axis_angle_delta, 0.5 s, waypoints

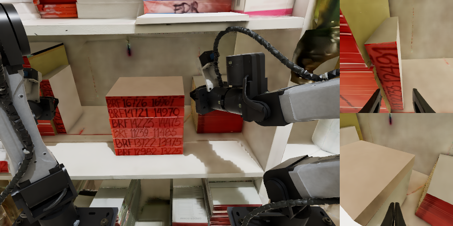R 276 -64 194, 81 52 -26, 54 -84 0, 3. L 332 401 150, 98 6 -19, 5 -100 -7, 45. Camera -244 3 424, 87 0 -49, 0 -100 -1

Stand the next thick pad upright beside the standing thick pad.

right position: 0.0 0.0 0.0; gripper: 0.4
left position: -3.9 -7.3 0.5; rotation: -0.25 0.24 -0.94 18.7; gripper: 2.5
